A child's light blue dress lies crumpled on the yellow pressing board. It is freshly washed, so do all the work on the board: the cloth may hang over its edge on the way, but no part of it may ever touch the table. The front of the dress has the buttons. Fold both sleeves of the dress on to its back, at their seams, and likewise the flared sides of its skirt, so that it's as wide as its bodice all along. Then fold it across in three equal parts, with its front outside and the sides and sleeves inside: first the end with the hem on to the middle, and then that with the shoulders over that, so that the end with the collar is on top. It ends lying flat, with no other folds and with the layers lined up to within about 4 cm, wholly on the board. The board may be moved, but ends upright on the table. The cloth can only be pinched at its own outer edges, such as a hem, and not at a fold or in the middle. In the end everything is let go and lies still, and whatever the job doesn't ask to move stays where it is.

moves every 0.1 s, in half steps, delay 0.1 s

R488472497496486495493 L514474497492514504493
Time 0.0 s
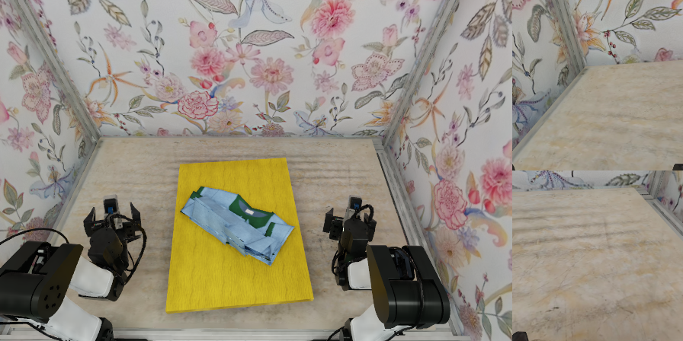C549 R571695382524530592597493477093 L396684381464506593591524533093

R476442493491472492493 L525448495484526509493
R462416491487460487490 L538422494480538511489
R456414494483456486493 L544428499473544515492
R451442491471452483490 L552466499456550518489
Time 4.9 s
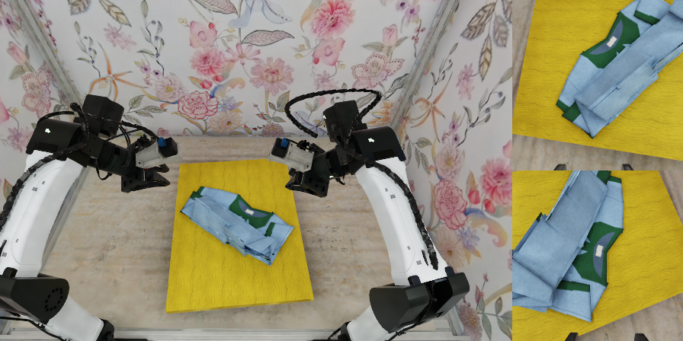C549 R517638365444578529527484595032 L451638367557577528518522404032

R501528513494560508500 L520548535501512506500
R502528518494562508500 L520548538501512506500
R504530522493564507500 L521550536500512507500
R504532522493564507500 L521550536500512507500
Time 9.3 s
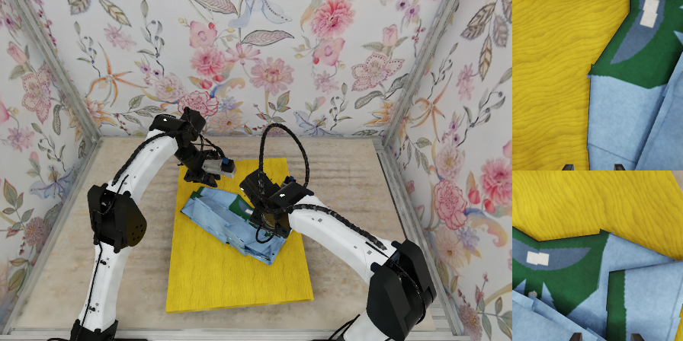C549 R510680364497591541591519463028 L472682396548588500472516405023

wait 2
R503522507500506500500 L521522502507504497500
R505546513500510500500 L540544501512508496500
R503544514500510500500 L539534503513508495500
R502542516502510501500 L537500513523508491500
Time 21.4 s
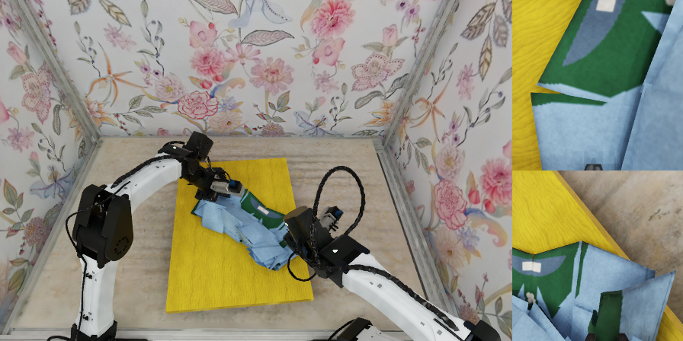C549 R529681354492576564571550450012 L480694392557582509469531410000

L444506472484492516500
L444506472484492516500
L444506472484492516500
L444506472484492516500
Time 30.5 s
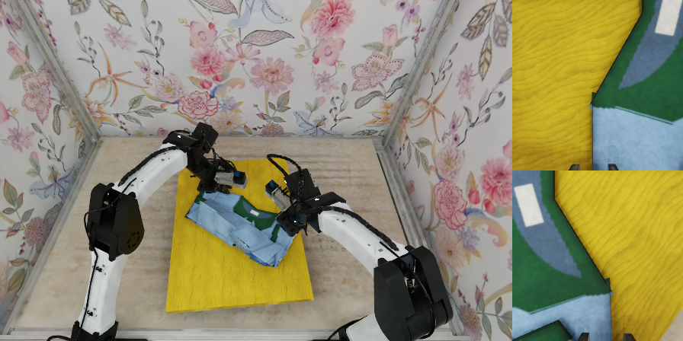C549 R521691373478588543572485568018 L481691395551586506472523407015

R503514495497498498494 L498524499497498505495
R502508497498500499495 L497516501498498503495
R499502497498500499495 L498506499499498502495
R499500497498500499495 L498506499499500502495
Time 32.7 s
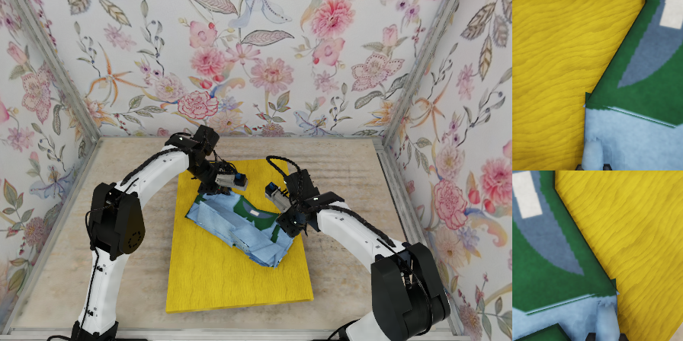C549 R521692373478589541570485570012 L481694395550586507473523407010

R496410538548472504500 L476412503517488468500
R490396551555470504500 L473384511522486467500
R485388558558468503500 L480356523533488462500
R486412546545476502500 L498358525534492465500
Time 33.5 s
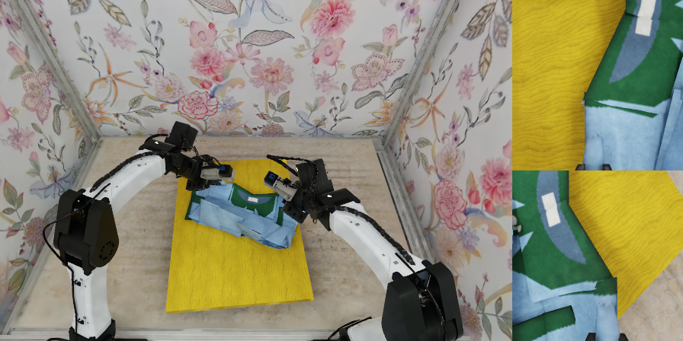C549 R521675381470575559552461576012 L474682398559577524488538408010

R485380558548484501500 L496342527544496472500
R481364567553484500500 L495320533552496470500
R486404549540488501500 L498348521543498476500
R483390556546486497500 L491336523548496475500
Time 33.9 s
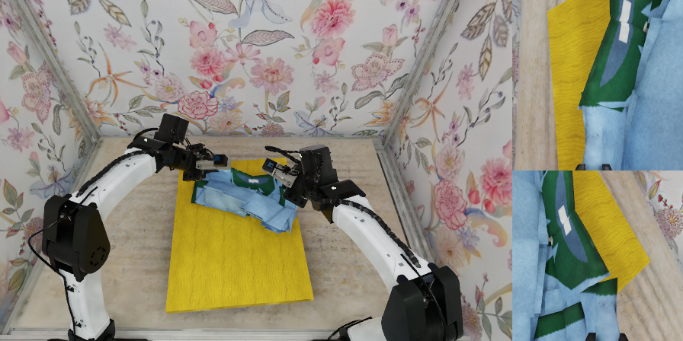C549 R519661388466564569546447572012 L473671403563569536494551414010

R487414544536490500500 L492358516541496479500
R482390555544488499500 L485336521551494479500
R485408543539490503500 L487354515544496482500
R481388553548488501500 L480336518551490482500
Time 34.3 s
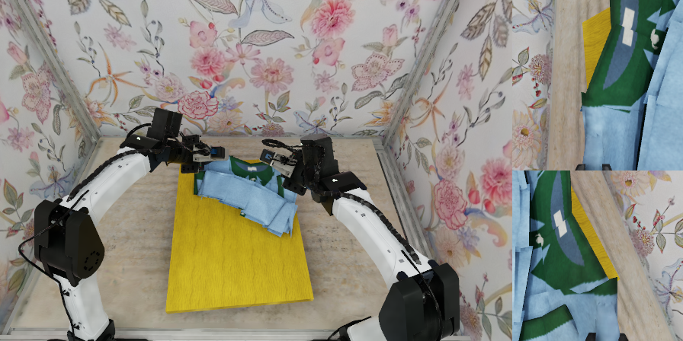C549 R517652393465557574540438567012 L473662406565561545498561421009

R486408541539490503500 L482354512543492483500
R481386553548488501500 L478336514553488483500
R485402540539492503500 L480352508546492483500
R480384547548490504500 L474336509555488484500
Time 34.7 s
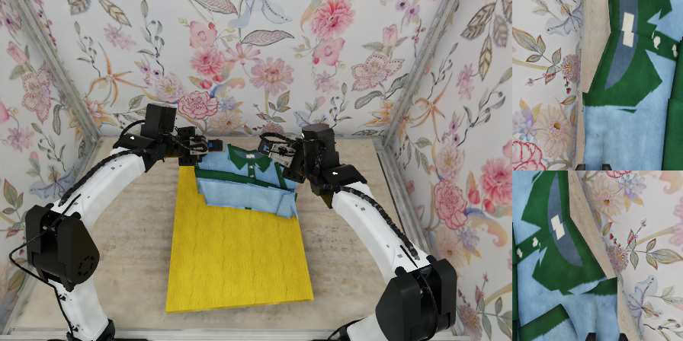C549 R516644398462549579535429561012 L471654409564554555503570428009

R484404535540492505500 L478350504546490485500
R478388543548490504500 L472334505553486486500
R483404532541492504500 L477350501546490485500
R477384540548490504500 L473334501555484487500
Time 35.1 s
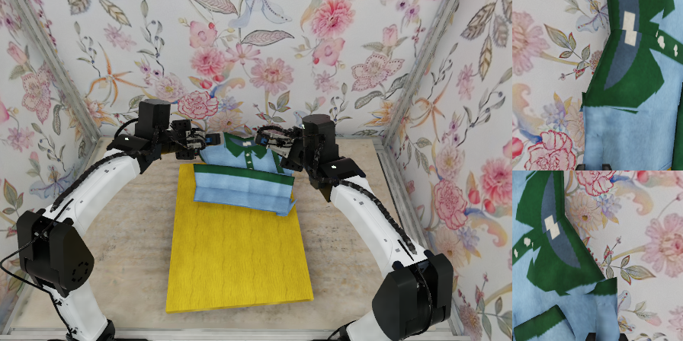C549 R514637403460540582532422554012 L469646412561546565507578438010

R483400529540492505500 L477352494548488487500
R477382538549490507500 L473336494555484487500
R484402528542492506500 L478348490548490487500
R479384534550492505500 L472330491557484488500
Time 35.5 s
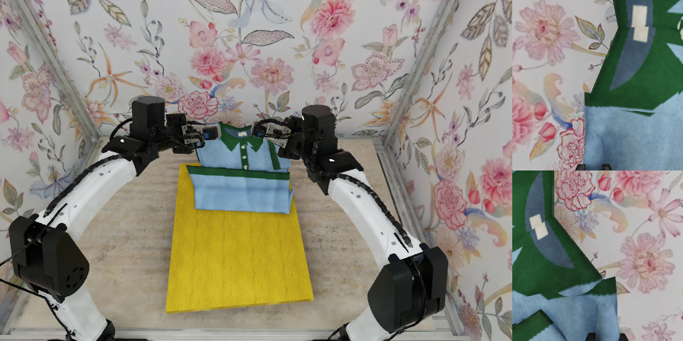C549 R511629407457531585529416546012 L466639415555538574512585448010

R486398524543494505500 L479344485549490488500
R489408517537496506500 L484358482544494489500
R484394520542492506500 L479342481551490489500
R486402517539494507500 L481352478547492488500
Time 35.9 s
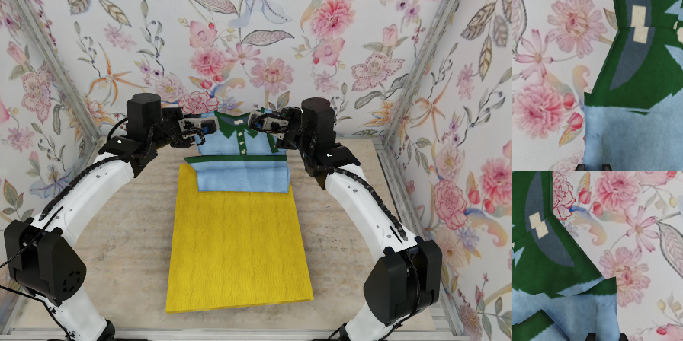C549 R509623411455523586527412538012 L464633417550530581515589458010

R481378528549492507500 L476328479558488489500
R488396518542494506500 L479338474551492489500
R490408510537494506500 L482352473546496490500
R490396515543494505500 L478336473553492490500
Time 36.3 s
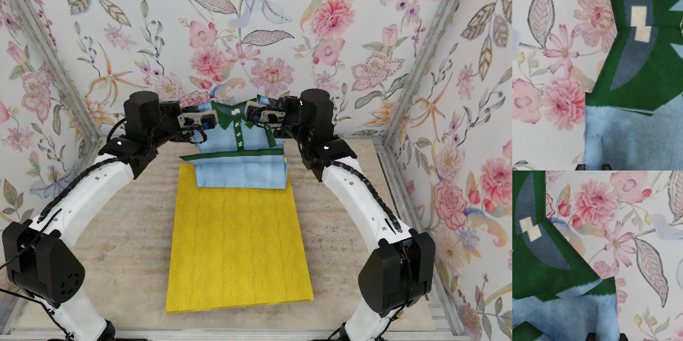C549 R507616415453515587526408530012 L462627419545521587517593468010

R492404512540496505500 L481346470548494489500
R494410508536496508500 L483352469546496490500
R496394509543498508500 L481330468553494490500
R498400506539498507500 L482338466550494490500
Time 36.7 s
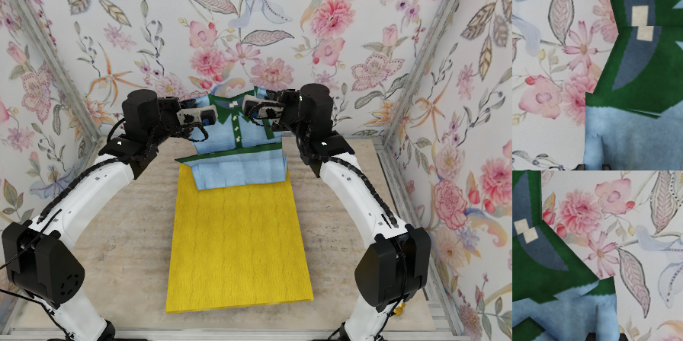C549 R505612417451508587524406523012 L461622420542515590518595476009

R499408504536500508500 L484344463546496490500
R503426495529500507500 L485354461541500489500
R504434493524500507500 L487360459538502490500
R504436493524500507500 L487362459537502489500
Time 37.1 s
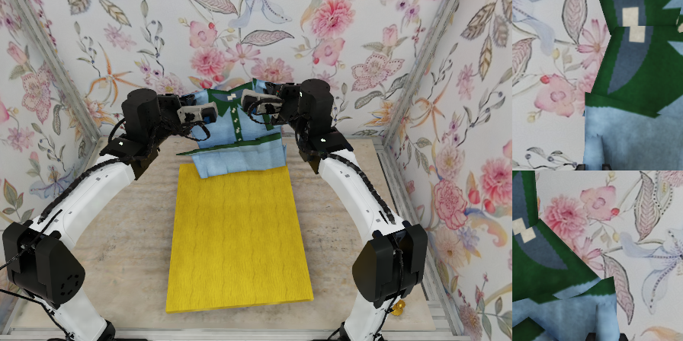C549 R505608418450503587524405517012 L461619421539510591517597482009

R501402503539500507500 L481330463551496489500
R499406504536500508500 L483338464548496489500
R500386507546502507500 L485330473554492491500
R502380508550506505500 L491340482556490497500
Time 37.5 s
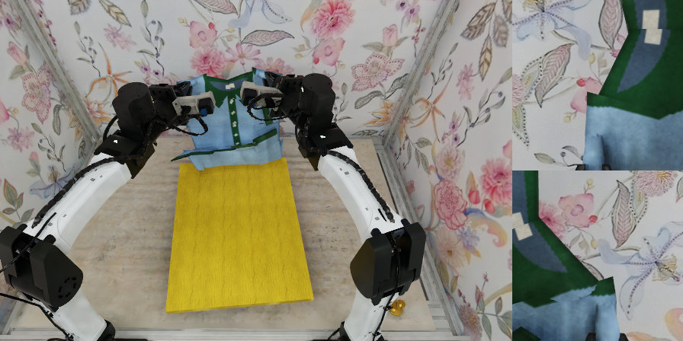C549 R504599419450493586526404507012 L460606420538496592520598496009

R504366512557510505500 L496340492560488500500
R508358510559514506500 L499344502562486501500
R511364505560518507500 L502368508559486502500
R515372503560520507500 L502384511557486505500
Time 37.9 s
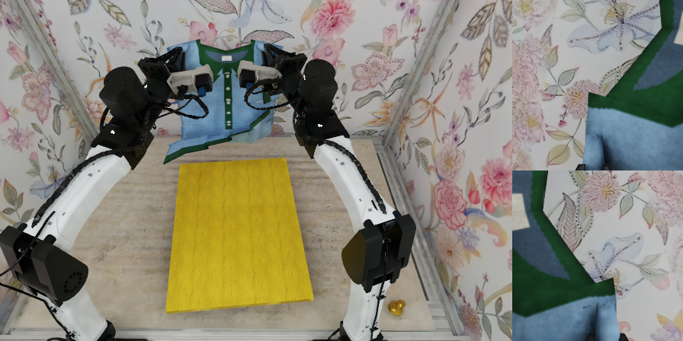C549 R504582422452472583527405483012 L460582419533470589520595525009

R518386502560522507500 L503394507557486505500
R517396504559522509500 L503396502558484503500
R514428500543516508500 L499424494544488503500
R513456495527512506500 L497452491528492502500
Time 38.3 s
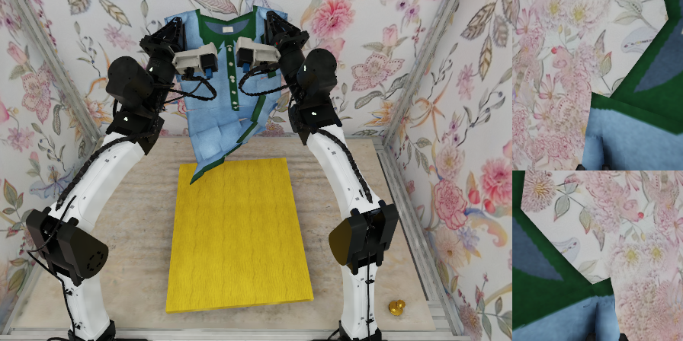C549 R505566424459448575526415455012 L461568423529448580515585550009

R511478491514508505500 L495474487514496500500
R511482491508506506500 L495478489510498500500
R510484492505506506500 L496484492508500498500
R509486494505506506500 L497486493
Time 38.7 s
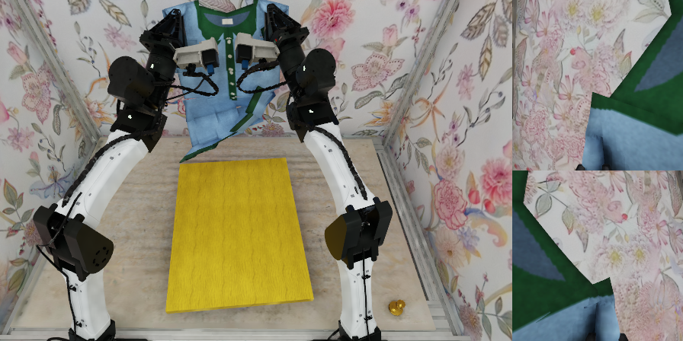C549 R505563424461443572525418449012 L461565422528443577513582556009

R509488494505504506500 L498492496
R504490493
R501496496
L502504504
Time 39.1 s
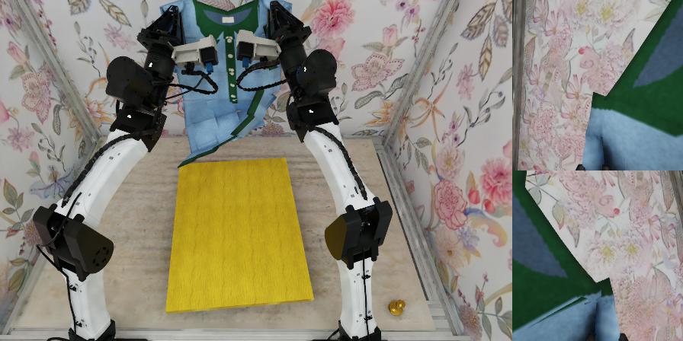C549 R506561424464440572526420446012 L461563421527440575514580558009

R497504501 L503504502
R496504502 L503502502
R496506502
R496506502
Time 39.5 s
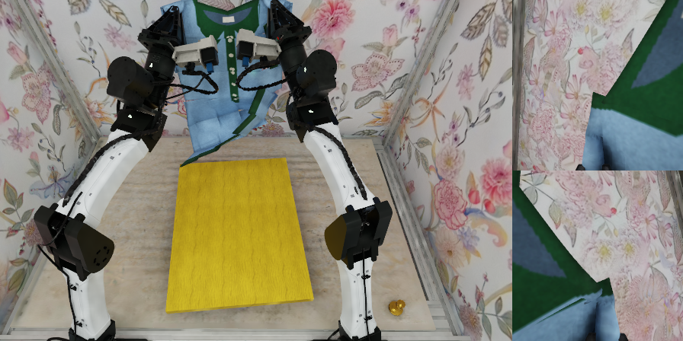C549 R507561423464440571527420446012 L461563421527440575514580558009

R496506502
R498506503
R498504503
R499504502
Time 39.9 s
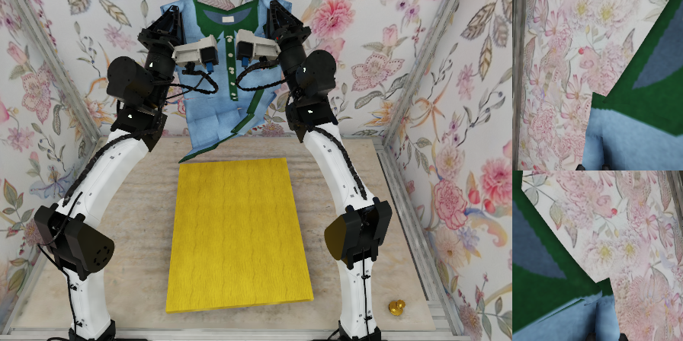C549 R506561423464440571527420446012 L461563421527440575514580559009

R501504503
R499504502
hold
hold
